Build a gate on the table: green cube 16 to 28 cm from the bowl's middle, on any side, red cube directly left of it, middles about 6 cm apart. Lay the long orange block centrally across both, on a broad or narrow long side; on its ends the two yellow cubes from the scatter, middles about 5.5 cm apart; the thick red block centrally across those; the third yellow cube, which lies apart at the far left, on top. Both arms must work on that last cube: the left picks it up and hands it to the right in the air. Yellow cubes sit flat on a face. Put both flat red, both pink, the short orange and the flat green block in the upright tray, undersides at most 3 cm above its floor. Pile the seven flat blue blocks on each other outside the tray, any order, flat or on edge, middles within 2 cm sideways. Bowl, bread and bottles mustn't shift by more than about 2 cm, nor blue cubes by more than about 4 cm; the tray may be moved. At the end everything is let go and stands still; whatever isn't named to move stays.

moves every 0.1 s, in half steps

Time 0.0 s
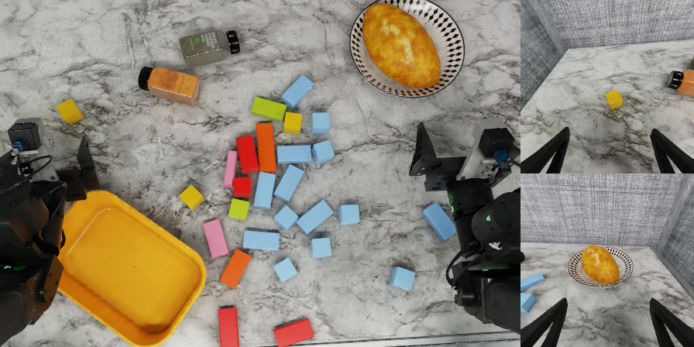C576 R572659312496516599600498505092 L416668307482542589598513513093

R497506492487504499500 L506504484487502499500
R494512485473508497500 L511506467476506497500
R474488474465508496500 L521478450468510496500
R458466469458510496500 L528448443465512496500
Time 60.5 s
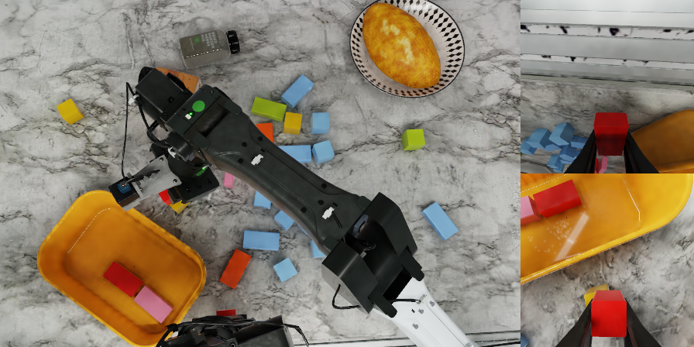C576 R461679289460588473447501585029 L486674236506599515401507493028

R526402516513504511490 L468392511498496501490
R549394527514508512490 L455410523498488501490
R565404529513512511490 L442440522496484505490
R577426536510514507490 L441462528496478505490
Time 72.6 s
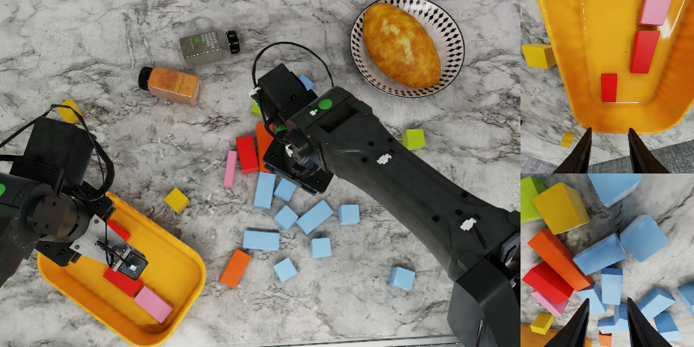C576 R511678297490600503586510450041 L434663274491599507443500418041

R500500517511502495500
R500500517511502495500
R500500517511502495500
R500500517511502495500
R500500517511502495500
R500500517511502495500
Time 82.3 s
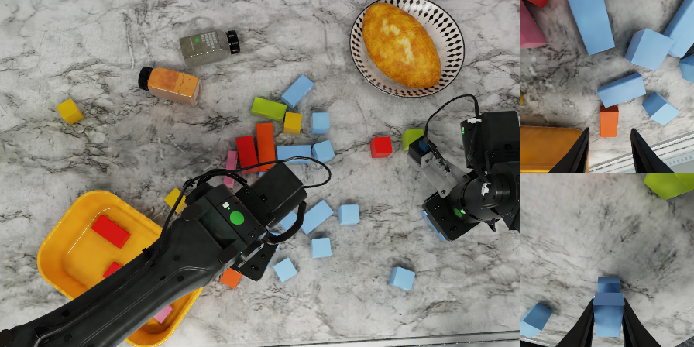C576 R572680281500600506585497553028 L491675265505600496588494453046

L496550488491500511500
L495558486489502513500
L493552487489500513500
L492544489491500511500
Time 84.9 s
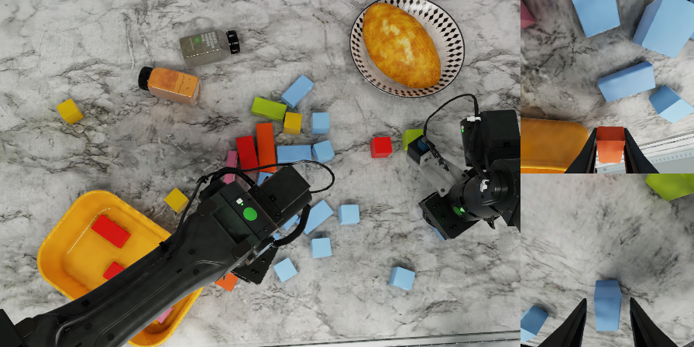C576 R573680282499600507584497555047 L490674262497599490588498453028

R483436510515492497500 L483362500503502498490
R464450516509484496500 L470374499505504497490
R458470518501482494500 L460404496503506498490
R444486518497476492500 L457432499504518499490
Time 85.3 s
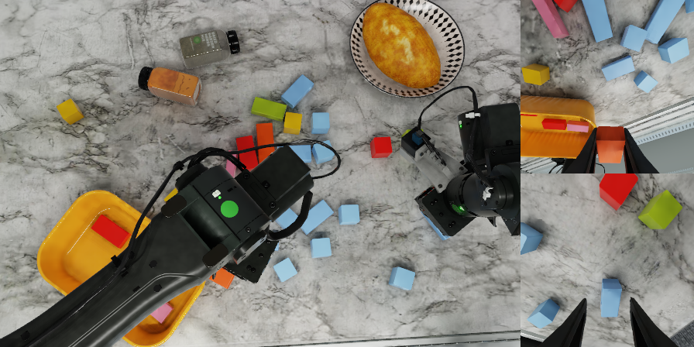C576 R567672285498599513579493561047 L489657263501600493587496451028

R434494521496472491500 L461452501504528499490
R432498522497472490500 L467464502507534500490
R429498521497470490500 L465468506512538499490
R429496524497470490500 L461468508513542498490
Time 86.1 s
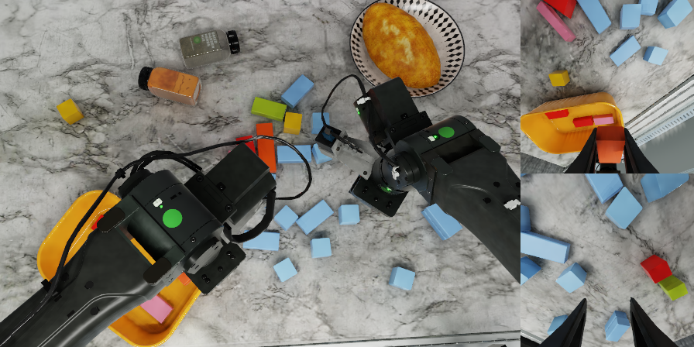C576 R544671291499599510555492583047 L480652263500600498568498427028

R430500519496468488500 L457488511513542498490
R431500517493466487500 L455490513515544497490
R436500517493468487500 L457494511513542498490
R433500516493466487500 L454496511513544498490
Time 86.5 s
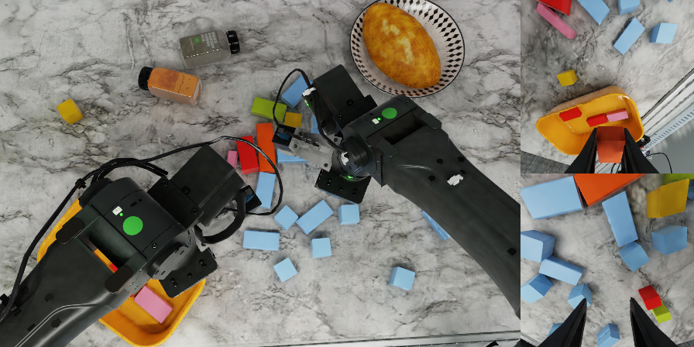C576 R529671296501600509538492592047 L472652263500600501552501415028

R432502512494464485500 L455496510516546498490
R440502509494466485500 L458498510513542498490
R437504508492464486531 L455500510514544500490
R436504507491462484531 L454502511514546500490
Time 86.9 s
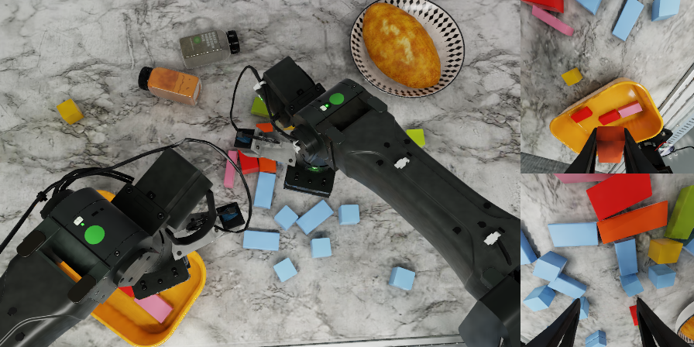C576 R517670299502600508520492598070 L465653263501600504535504406028

R444504508491466484517 L458504510514542502490
R440506506491464484500 L458504510512542503490
R440506506491464484500 L459506512513544505490
R443508509493466483500 L458508510512540506490
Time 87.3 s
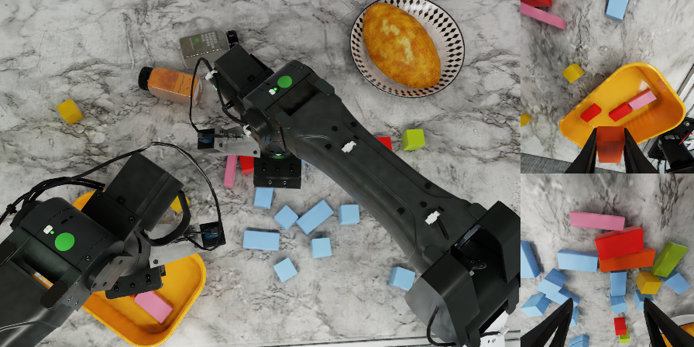C576 R504670304503600507503493600079 L458656263499600507517507402028

R443512509494462485500 L451512511513546508490
R446518507494460485500 L448514513516552508490
R451540511495470486500 L441522513517558510490
R459560512496480488500 L439524514517560510490
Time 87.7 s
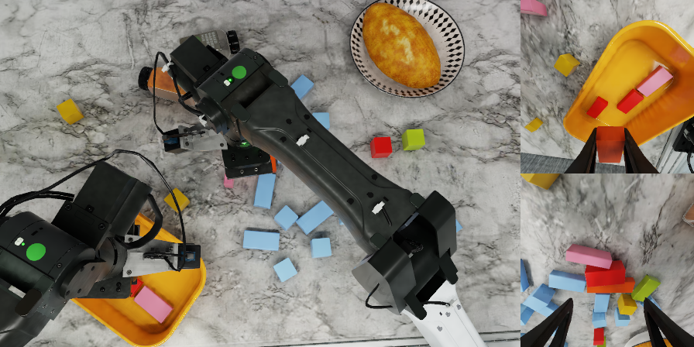C576 R493672308503600509486491599079 L449660263497599511495511401028

R483556500493490487500 L440526516515562511490
R499538496495494489500 L441528518515564511490
R507516493496496491500 L448526520517564513490
R504504495500498493500 L452524522519566513490
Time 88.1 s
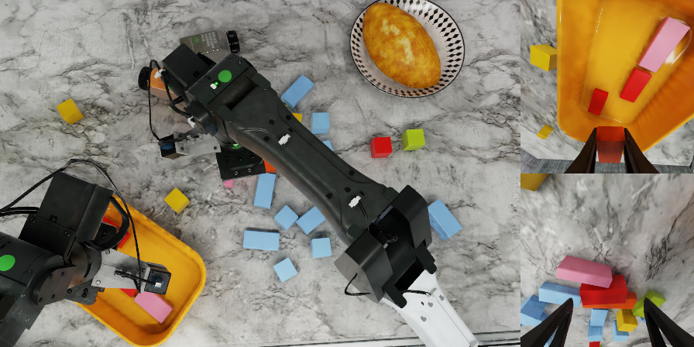C576 R491677309505600507483494598079 L439666263495599515468513406028

R504504495500498493500 L461534525520558510490
R504508495500498493500 L468540523516546508490
R505512494498498494500 L476538522513534505490
R504512495498498494500 L486532518510524503490
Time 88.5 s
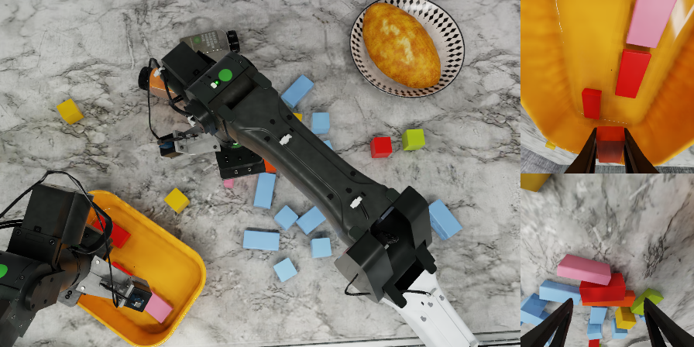C576 R491676309505600507483494598079 L433673264494598519450514415028

R505512494498498494500 L493526510507516503490
R505512494498500494500 L496522505503510500490
R505512494500500493500 L496520501500506500490
R505512494500500493500 L496520498498504501490
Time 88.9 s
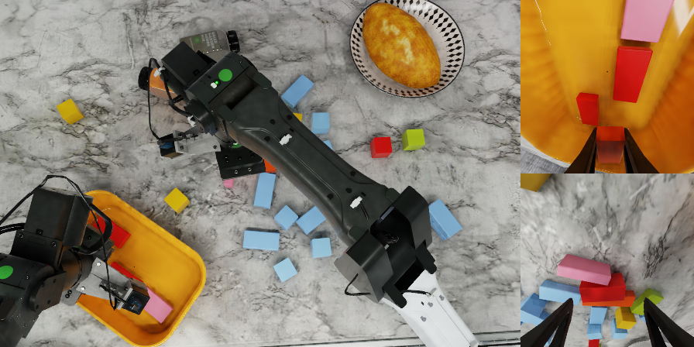C576 R491676309505600507483494598079 L433676264494598520446514417028

R505512494500500493500 L495520496
R504512495498500494500 L495520494496502501490
R504510495498500494500 L495518494
R504510495 L495516496
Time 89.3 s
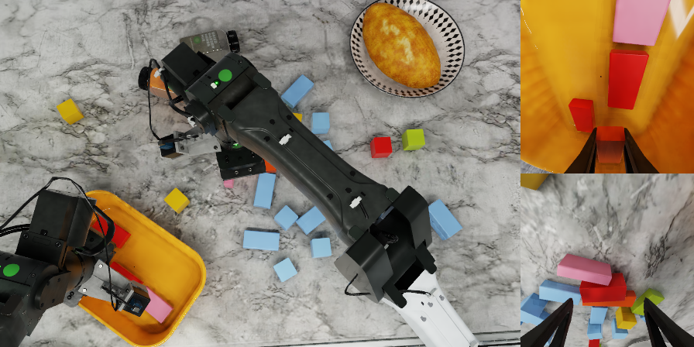C576 R491676309506600507483494598079 L432679263494598518445512417028

R501510494 L496512498
R502510496 L497508500
R502510496 L498504501
R501512494 L497504500
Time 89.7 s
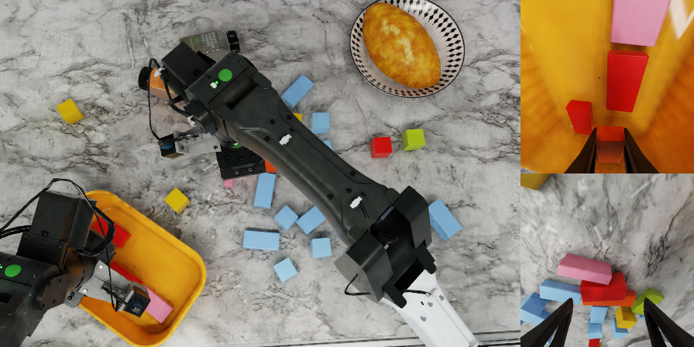C576 R491676309506600507483494598079 L432680263494598518445512417028

R501512494 L497504500
R501512494 L497504500
R501512494 L496504498
R502512496 L496504498
R501512494 L498504497
R502510496 L498504497
R502508496 L499504498
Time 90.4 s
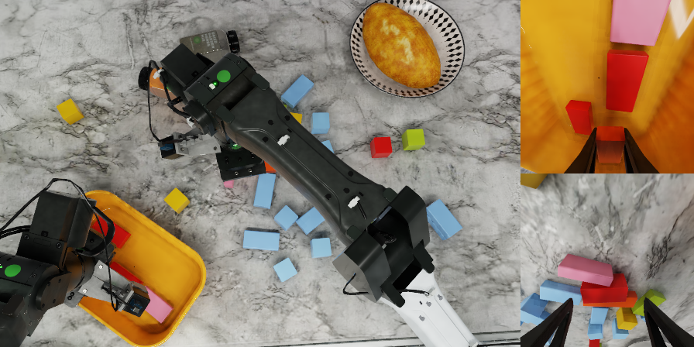C576 R491677308507600507483494598079 L432680263494598518445512417028

R500506497 L499504498
R500506497
R500506497
R500506497
R500508497 L499504498
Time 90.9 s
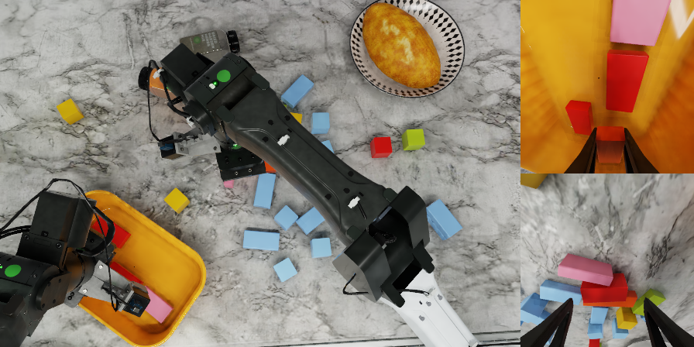C576 R491677308507600507483494598079 L432680263494598518445512417028

R500508497
R500508497
R502508496
R502508496
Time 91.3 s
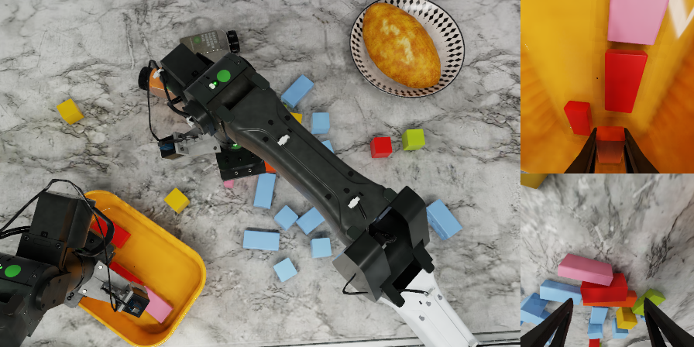C576 R491677308507600507483494598079 L432680263494598518445512417028

R502508496
R500508497
R502508496
R500508497
R500508497
R502508496
R500506497
R502506499
R500506497
R504518495497500495500
R505532494494498492500
R509544491493498490500
R510552490490498490500
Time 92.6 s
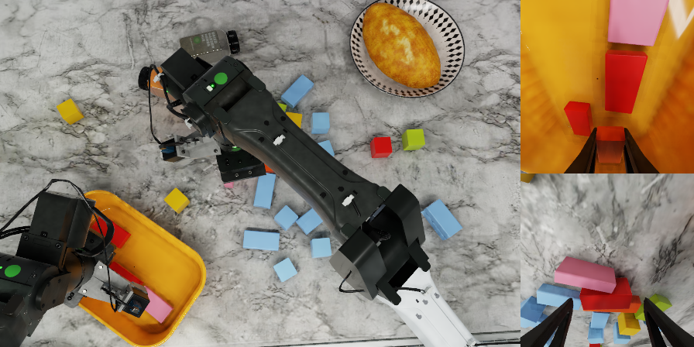C576 R492680308509599505482497598079 L432680263494598518445512418028

R509546491490498490500 L497510500494500502490
R505542494491498491500 L493520500491500504490
R505536494494498492500 L492528496486500505490
R505524494495498494500 L495526496486502505490
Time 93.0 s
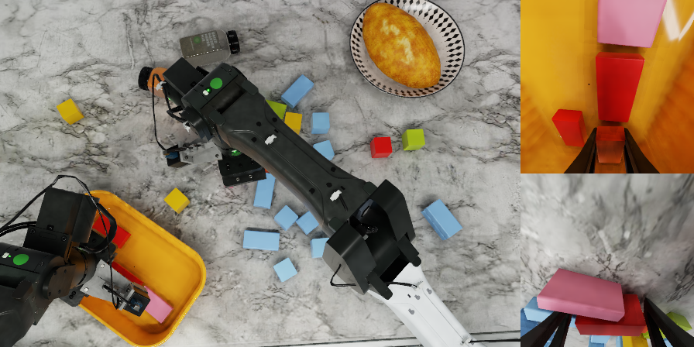C576 R493686307513599501482501598079 L431684262493599512445506417029

R505514494 L497520495490502503490
R505514494 L497516495491502504490
R505514494497498495489 L496510498494502502490
R505510497498498497489 L496510498494502502490
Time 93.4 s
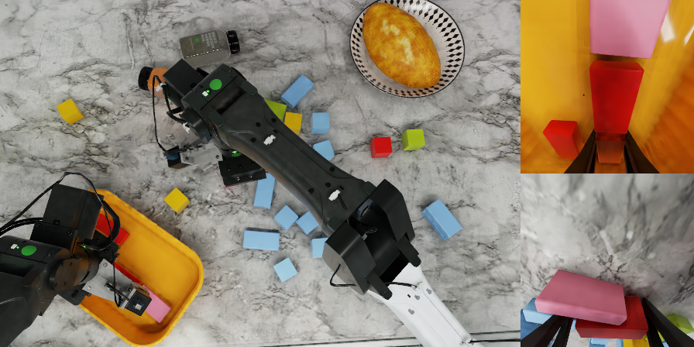C576 R493687307513599501482501598071 L431686261492599508445502417028

R505510497498498497460 L496510498495502503490
R504510495498498497460 L496510498
R505510497498498497460 L496510498
R505510497498498497460 L495510496
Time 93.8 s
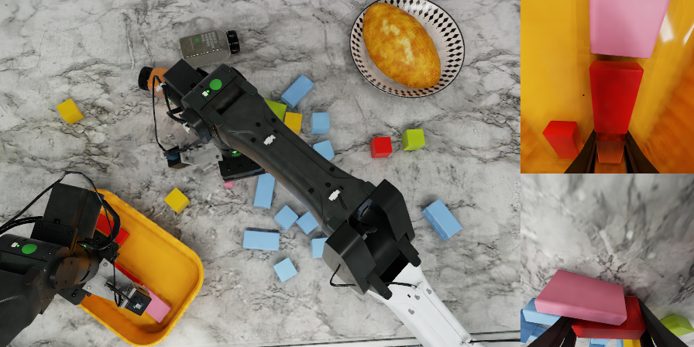C576 R493687307513599501482501598059 L431686261492599507444502417028

R504510495496498498460 L497510495
R502500499499498498490 L497510495497502502514
R500490500500498500490 L495510496497502502514
R500480500502498503490 L496508498497502502513
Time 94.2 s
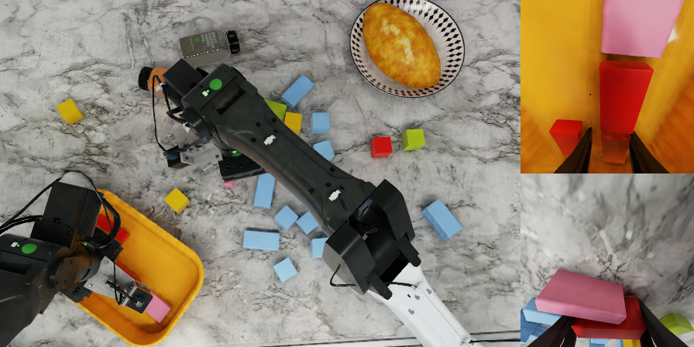C576 R493687307513599501482501598058 L432686263493599509444504417040

R498470501503498505490 L493506490495502503500
R495442506510498510490 L491500491498502504500
R488412514516498516490 L492494496501500504500
R484400516520498518490 L492492496502500503500
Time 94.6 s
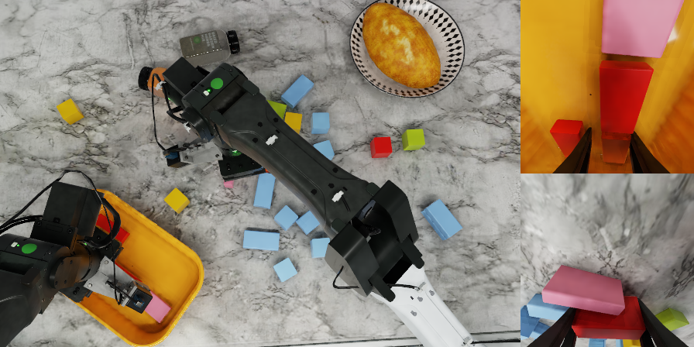C576 R492684307511599503482499598058 L432686263494599509444504417041

R496386518522498521490 L491478494508500501500
R510382517524498523490 L491462494513500501500
R522388514524498523490 L493454493516500501500
R542410514520500518490 L500442497508500501500
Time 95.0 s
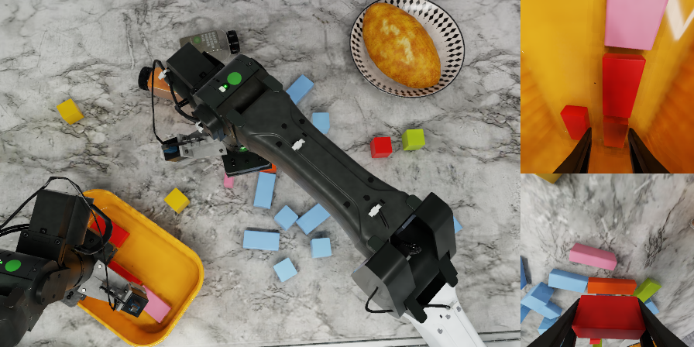C576 R494670307504599511481490598058 L431681263495599516444511418041

R564436518515500511490 L510434500500498503500
R580458516509500506490 L519422509496498501500
R558472515508500504490 L516436508
R554476510508498504490 L527450510493490497500
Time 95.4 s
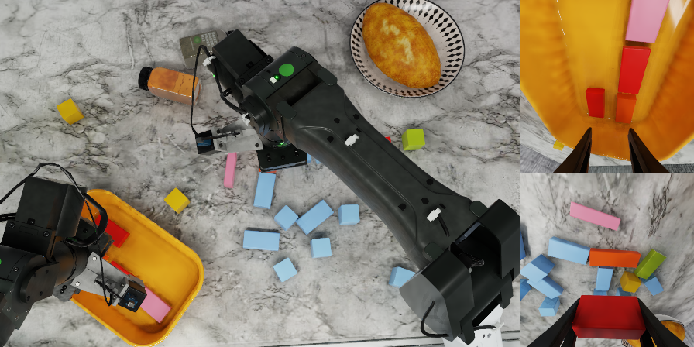C576 R507666308504599512484489598058 L433671265496598518445513418041

R559478507508496504490 L542460514491486494500
R574480501507496503490 L558450532493484490500
R559474507508498504490 L548454529497484490500
R561472510508498504490 L550458528496482488500
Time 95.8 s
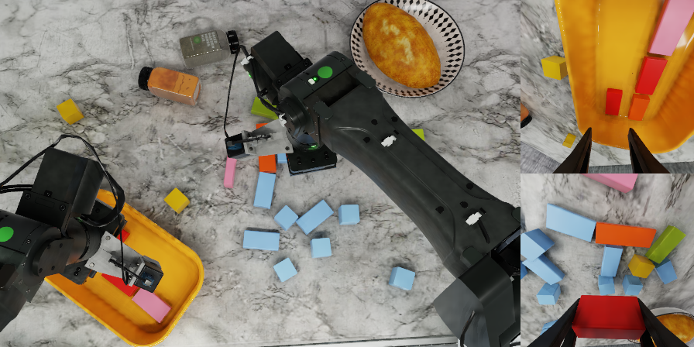C576 R517667307505599511483490598058 L440664271499599516450513414041

R565478508507496503490 L554460528495482489500
R580484499 L568456537495482486500
R563482502506496501490 L557462531497484490500
R562480505507498503490 L557470531496482488500
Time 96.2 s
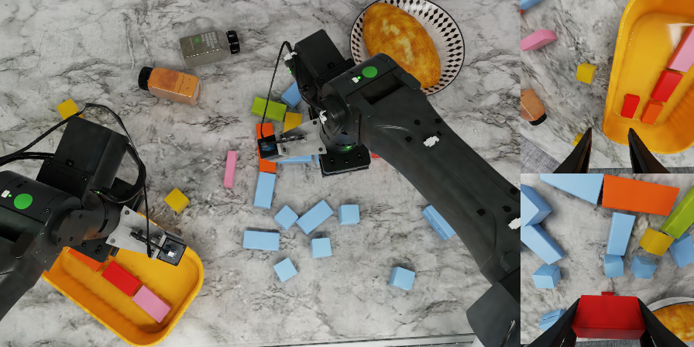C576 R528668306507599510484491598058 L448660277503599515456514412041

R562482505507496503490 L561476533496482488500
R576488497504496499490 L574476545495480486500
R564484501506496501490 L563480536498484487500
R566484502506496501490 L566488537496482488538
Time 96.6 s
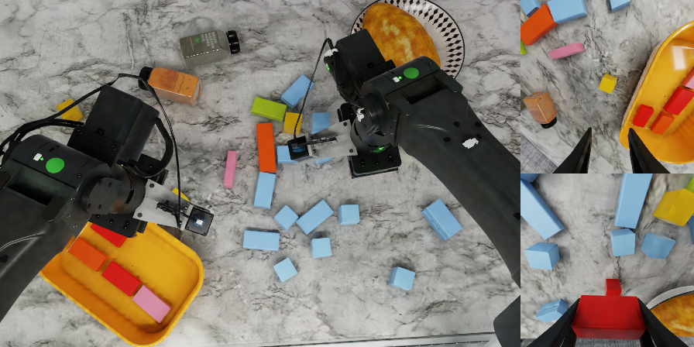C576 R540668305508599509484492598058 L458657284507599513464515408050

R567486501506496501490 L568500537493482487538
R578488498504496499490 L579504549495480486520
R564486501504496499490 L565504539496482488500
R564486501506494501490 L564510538496482488500
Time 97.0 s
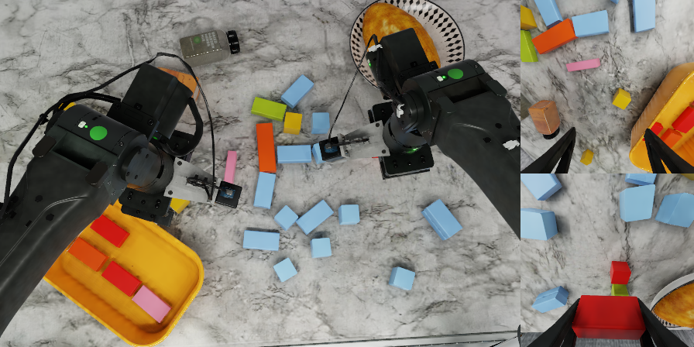C576 R552668305509599508485493599058 L467660290510599510472512405078

R569488500504494499490 L569516541495482486500
R580492494504494499490 L581526548497482485500
R563488499504496499490 L566522537496486488500
R563490499506494498490 L563524536498486487500
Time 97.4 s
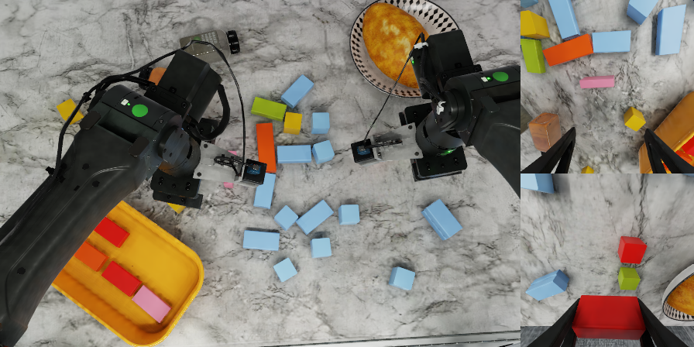C576 R563669304510599508485494599058 L475665295513599507479509403078

R569490500506494498490 L564524541498484487500
R583492495503494498490 L572532549498482487500
R565490498503496498490 L560524536499486488500
R563490502506494498490 L542526517500492493500
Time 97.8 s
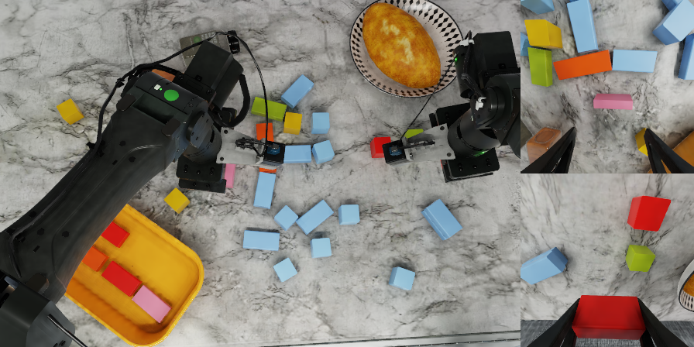C576 R575670304511599507485495599058 L482671301516598505486508401078

R566490502508492497490 L526526506498496497500
R583492502508494497490 L522538504497498500500
R565488505508496497490 L519538499
R556502506508494497490 L516526498
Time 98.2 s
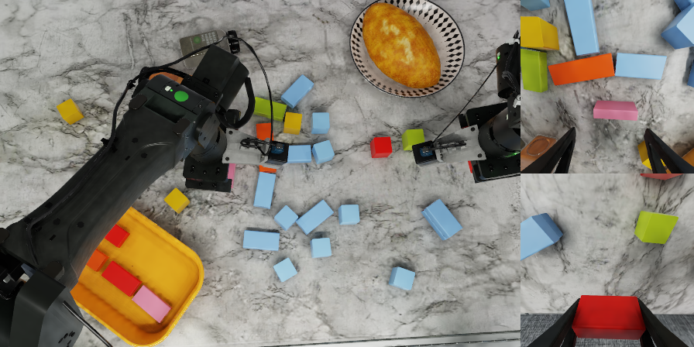C576 R586671304513599508485494599058 L483675302516599504487506401078

R548514505508492497490 L514510500
R551524505508494497490 L514504500
R549520507508496497490 L514504500
R531520505505496497490 L513504498
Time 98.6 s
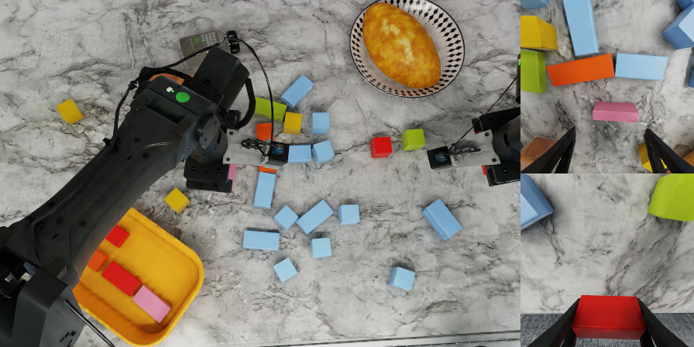C576 R593674304514599510484492598058 L483675302516599504487506401078

R514524500502496499490 L513504498
R507528493497496500490 L513504498
R505526489 L513504498
R506524491496498501490 L513504498
